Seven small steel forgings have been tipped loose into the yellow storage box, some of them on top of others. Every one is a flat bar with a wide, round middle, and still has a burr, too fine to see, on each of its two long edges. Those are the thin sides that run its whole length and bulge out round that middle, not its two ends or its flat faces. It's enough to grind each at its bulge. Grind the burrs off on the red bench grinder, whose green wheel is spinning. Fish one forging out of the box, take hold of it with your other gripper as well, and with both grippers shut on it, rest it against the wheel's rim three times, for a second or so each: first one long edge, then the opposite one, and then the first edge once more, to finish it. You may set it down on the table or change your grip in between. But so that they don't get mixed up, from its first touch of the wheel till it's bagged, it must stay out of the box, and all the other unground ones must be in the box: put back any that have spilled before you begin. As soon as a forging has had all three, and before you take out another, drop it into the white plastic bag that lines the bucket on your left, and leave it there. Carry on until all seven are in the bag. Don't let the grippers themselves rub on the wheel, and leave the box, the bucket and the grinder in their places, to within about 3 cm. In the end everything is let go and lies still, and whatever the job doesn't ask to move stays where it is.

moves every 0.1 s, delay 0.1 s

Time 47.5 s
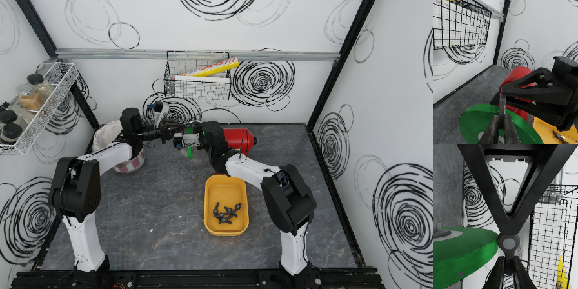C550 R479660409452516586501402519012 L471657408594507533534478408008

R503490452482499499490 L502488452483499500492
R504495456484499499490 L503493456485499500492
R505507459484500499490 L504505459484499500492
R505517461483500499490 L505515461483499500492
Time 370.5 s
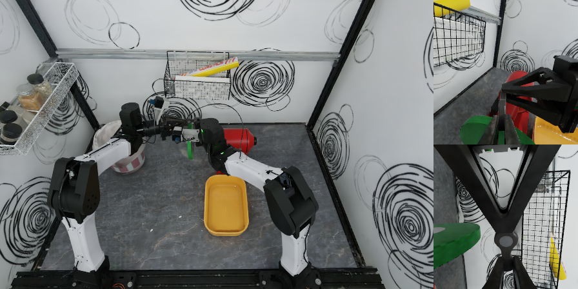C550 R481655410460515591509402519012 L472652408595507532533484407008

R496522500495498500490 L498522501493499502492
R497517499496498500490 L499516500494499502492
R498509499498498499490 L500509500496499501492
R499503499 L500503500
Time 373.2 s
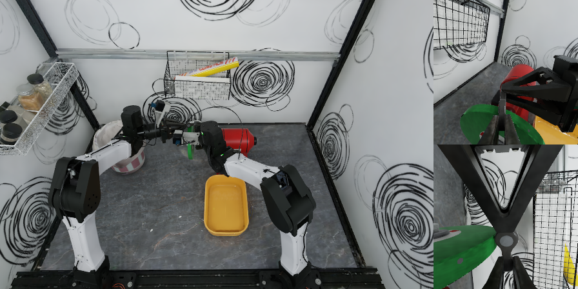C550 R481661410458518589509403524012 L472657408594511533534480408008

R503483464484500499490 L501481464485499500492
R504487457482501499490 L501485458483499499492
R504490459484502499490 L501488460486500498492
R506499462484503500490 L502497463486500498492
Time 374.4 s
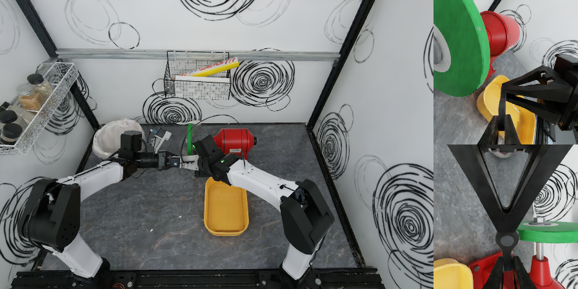C550 R480677378455563563505431572012 L471673379593529523537433435008

R503526505487505500490 L503526507490500498492
R502524513488505501490 L502525514491500498492
R501518517490505501490 L502519518493500498492
R500509519494505500490 L502510519496500497492
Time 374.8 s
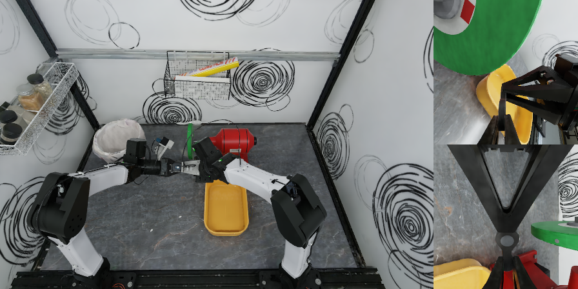C550 R481688375456574551505445584012 L472684376593533517537423448008

R501497518499505500490 L502498517501500497492
R501491519501505501490 L501493519503500497492
R500488521502505501490 L501490521504500498492
R500488523502505501490 L500490523505500498492
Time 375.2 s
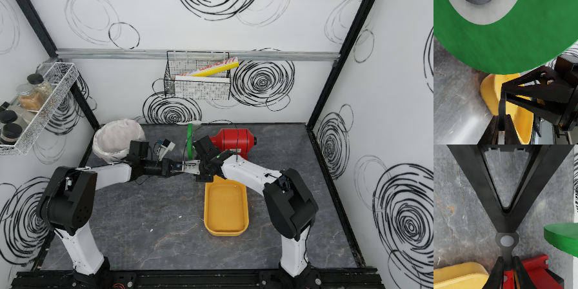C550 R481694377456579544504454588012 L472690378593534514537418456008

R499489523502505501490 L499491522505500498492
R498489520502505501490 L499491519505500498492
R499487520503505501490 L500489519505500497492
R500485520504505501490 L500487519506500497492
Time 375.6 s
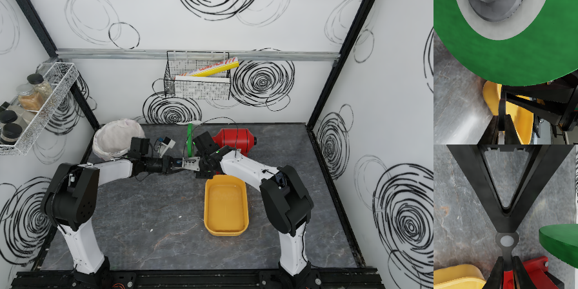C550 R480694380456580542505456590012 L471691381593535513537417458008

R500485519504505501490 L501487518507500497492
R500485518504505501490 L501487517507500498492
R500486516504505501490 L500488515507500498492
R500486516505505501490 L501488514507500498492
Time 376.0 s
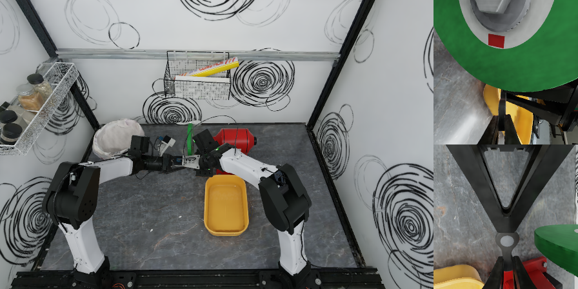C550 R480694381456580541504456590012 L471690383593535513537417459008

R500486515505505501490 L501489514508500497492
R500487515505505501490 L501489514508500497492
R500487515505505501490 L501489514508500497492
R500486514505505501490 L501488513508500498492
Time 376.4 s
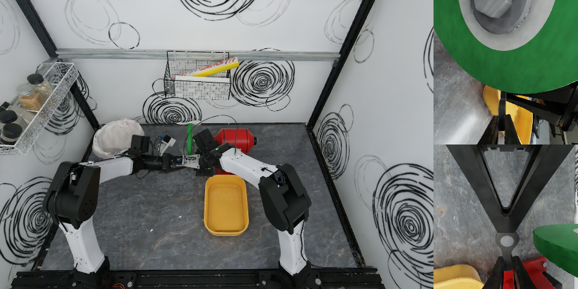C550 R480694382457580541505456590012 L471690383593535513537417459008

R499487512504504501490 L500489511507500498492
R499490509503504502490 L500492507505500499492
R499494505501504502490 L500496504504500499492
R499498503500503502490 L500499502
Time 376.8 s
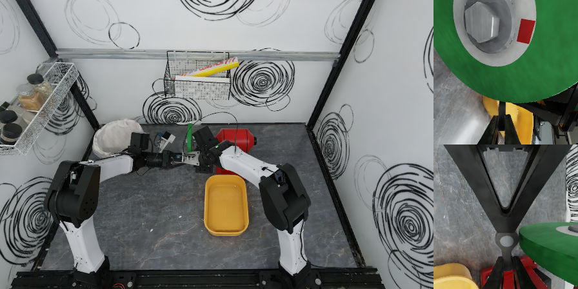C550 R481691385458579545505452588012 L472688386593533514535418455008

R499498502500503502490
R498499501499503502490
R498499501499502502490
R498498501
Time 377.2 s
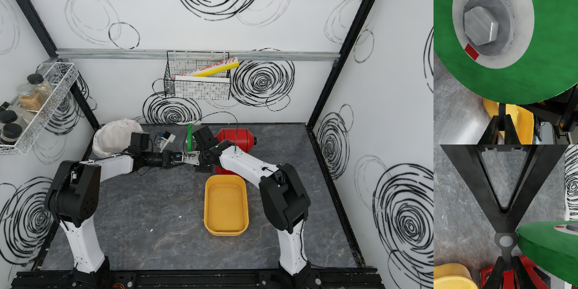C550 R481691385459579546506452588012 L472688386594532515535418454008

R498498501
R498498501
R498498501
R499498501
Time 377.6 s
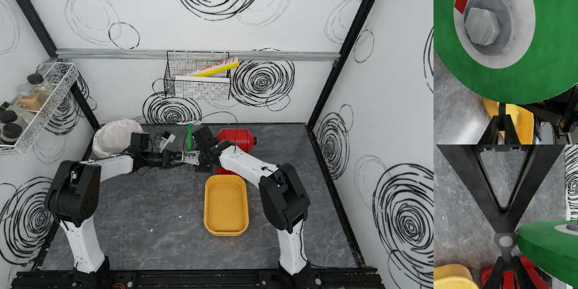C550 R481691385459579546507453588012 L472688386594532515535418454008

R499498501
R499498501
R499498501
R500498501
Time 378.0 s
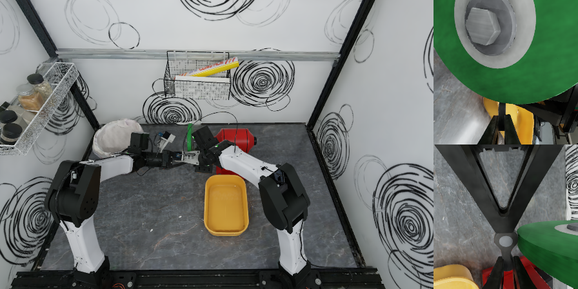C550 R481691385459579546508453588012 L471688386594532515535418454008

R500498501
R500498501
R500498501
R500500497 L500500496
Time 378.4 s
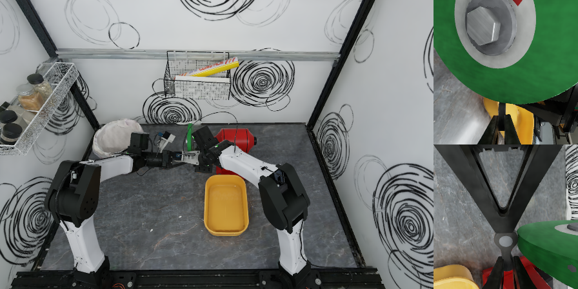C550 R481691385459579546508453588012 L471688386594532515535418454008

R500501493 L500502492
R500504488501501500515 L500504487500501500492
R500506482500501500515 L500506482
R503501483500501500512 L501502483
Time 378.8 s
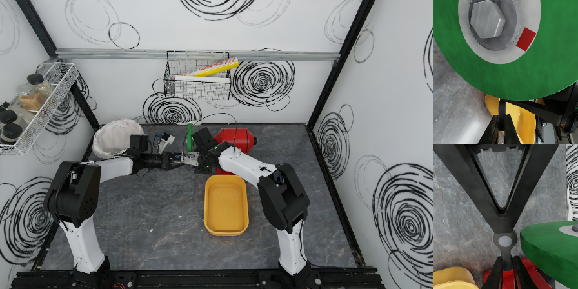C550 R480693385459578546510453588019 L471690385593532516535419454008

R505498482500498498500 L501496486
R510489479501496497500 L493488487
R516485474500496496500 L485484484
R522487465499495495534 L475476481499498502492
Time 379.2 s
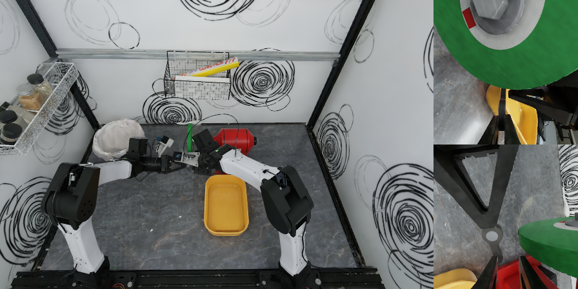C550 R480689384458576550516452586025 L469690383593533517537420453008

R526494459497494493534 L468470479499495504492
R526505459495494492518 L474473478499496504492
R526510459493494491500 L473476484499493507492
R527511457493494491500 L471482489498491510492
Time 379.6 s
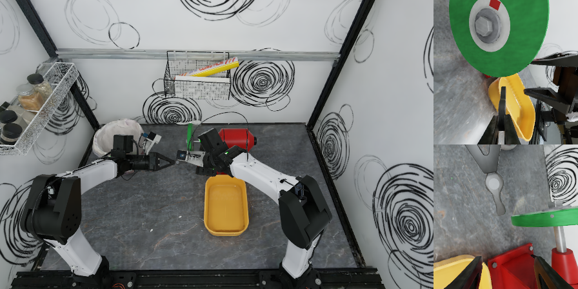C550 R485680378455572553518449584059 L459681381590535525543424452008

R527512457493494490500 L471485491497490511492
R527510457493493491500 L469481497498489511492
R526510458493493491500 L469476504499489512492
R526512458493493491500 L469473508500489512492
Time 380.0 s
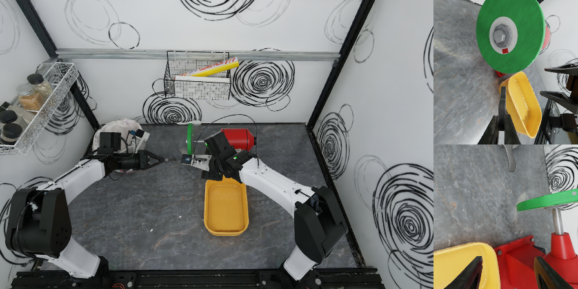C550 R490676371455572553518449584059 L449676381582544537557430457008

R523515462492493491500 L468473510500489512492
R519518466492493491500 L468476511500490512492
R517520469492493491500 L468477512499490512492
R515523472492493490500 L468480515499489512492
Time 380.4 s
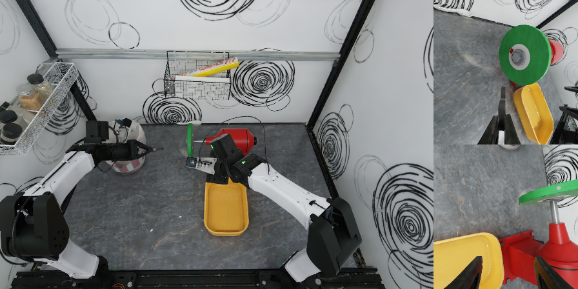C550 R494673366455571554518448584059 L440669387572551547569438462008

R513523474492493491500 L468486517498489513492
R511522477493493491500 L468492520497489513492
R510522478493493491500 L466499522495489513492
R510522478493493491500 L465501523495488513492
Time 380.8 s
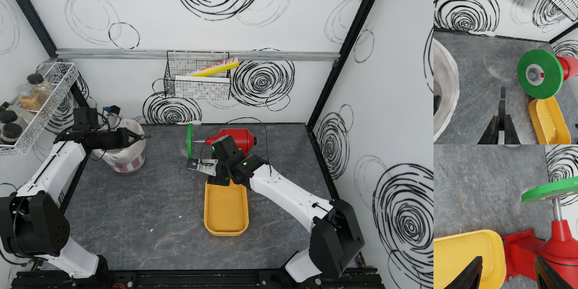C550 R495673365455572553517449584059 L427660396556558560582452470008

R510522478493493491500 L466502522496488513492
R508519480494493492500 L466505522496488513492
R505513485495495494500 L465508522496488513492
R502507491497496497500 L465511522496488513492
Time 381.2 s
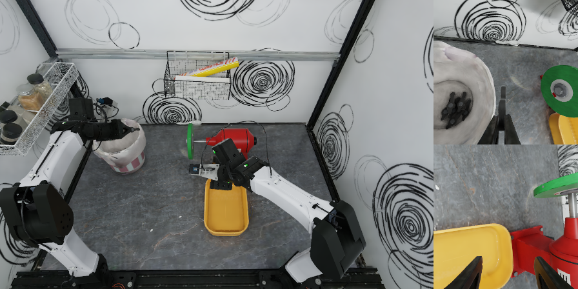C550 R497678361458577548512452587059 L416660405539565566591464481008

R501503496 L465516521496488513492
L465519521496488513492
L471516516497491511492
L479510512498493508492
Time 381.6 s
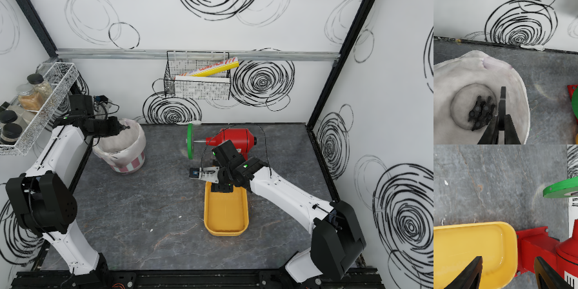C550 R497679359458579545508454588059 L405665412521571568597476494008

L486504509500496506493
L493498507501498504540
L496496506501499502540
L499497505501500501540
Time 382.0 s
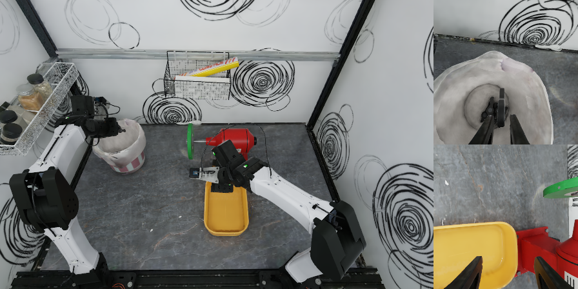C550 R497679359458579545508454588059 L401668414513573568599483499033

L500498503500500500514
L501500502499500499507
L501501502
L501501501
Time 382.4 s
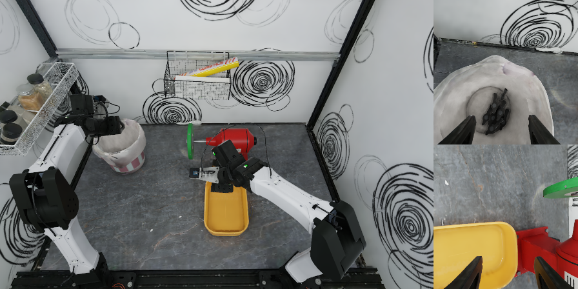C550 R497679359458579545508454588059 L400667415512572569599484499059

L502503499
L502502496
L502501495
L504495487
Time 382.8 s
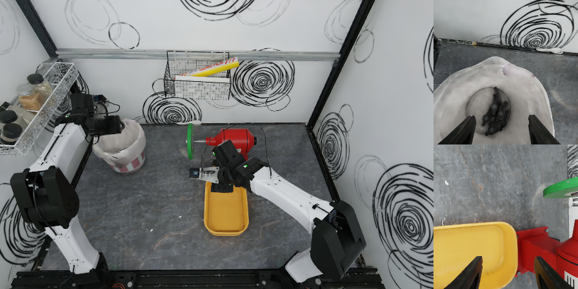C550 R497679359458579545508454588059 L400667415512572569599484499059

L505489479
L506484470
L507478464
L507476466
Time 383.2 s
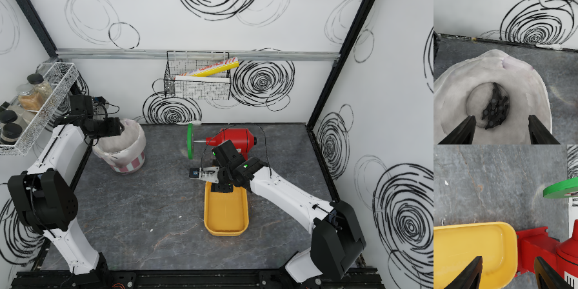C550 R497679359458579545508454588059 L401666411512573567599484500059

L505483474
L505490478
L505496479
L505496479
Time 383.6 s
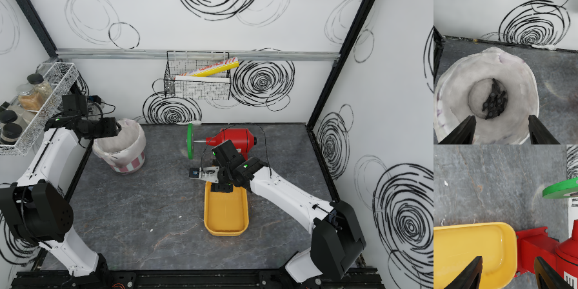C550 R497679359458579545508454588059 L401660405512572569599484499059

L505492480
L505490482
L504491483
L504495485
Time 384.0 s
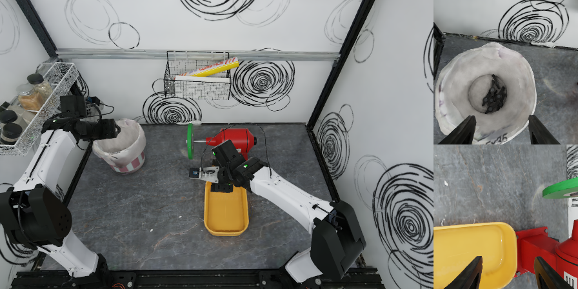C550 R497679359458579545508454588059 L402659402512572568599484499059

L504496485
L504496485
L504496486
L504496488
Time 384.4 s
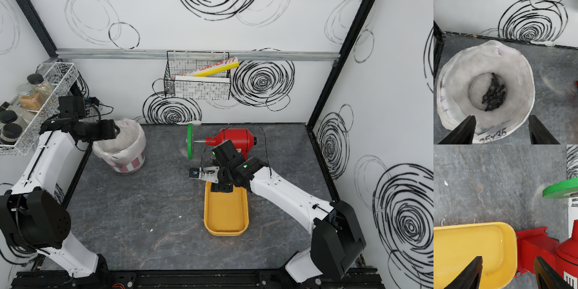C550 R497679359458579545508454588059 L402658401512572568599484499059

L504496490
L504498490
L503498490
L503497491
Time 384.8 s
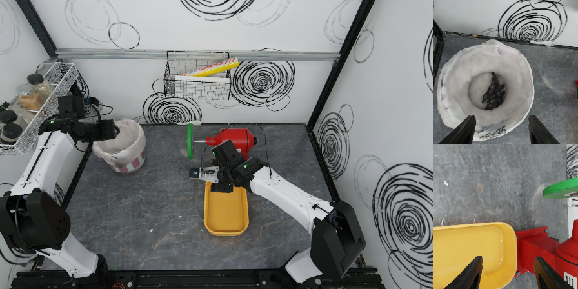C550 R497679359458579545508454588059 L402658400512573568599484499059

L503496493
L503497496
L502500498
L501502499
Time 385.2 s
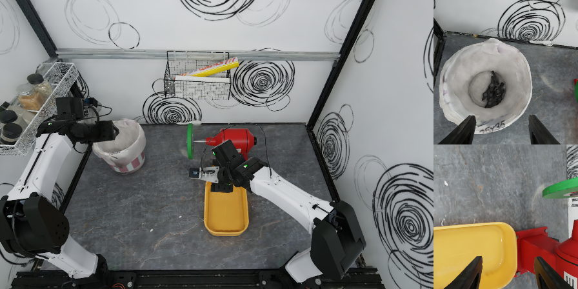C550 R497679359458579545508454588059 L402656398512572568599484499059

L500502500
hold
hold
hold
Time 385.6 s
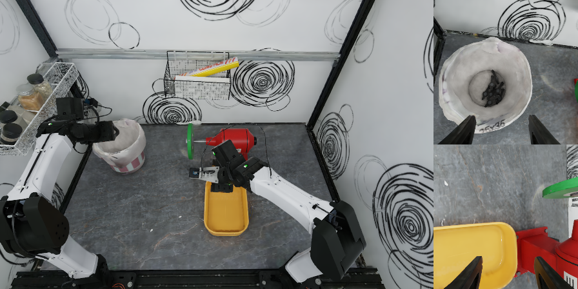C550 R497679359458579545508454588059 L402657397512572568599483500059

hold
hold
hold
hold
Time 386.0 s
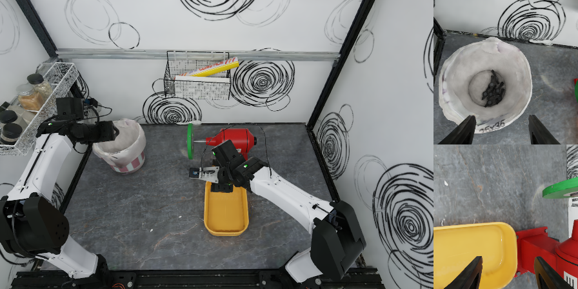C550 R497679359458579545508454588059 L402657397512572568599483500059

hold
hold
hold
hold
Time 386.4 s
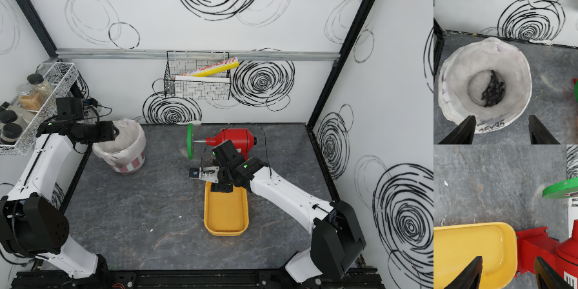C550 R497679359458579545508454588059 L402657397513572568599483499059

hold
hold
hold
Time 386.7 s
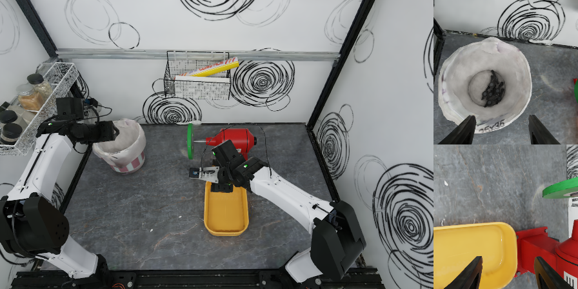C550 R497679359458579545508454588059 L402657397513572568599483499059

hold
hold
hold
hold
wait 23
done
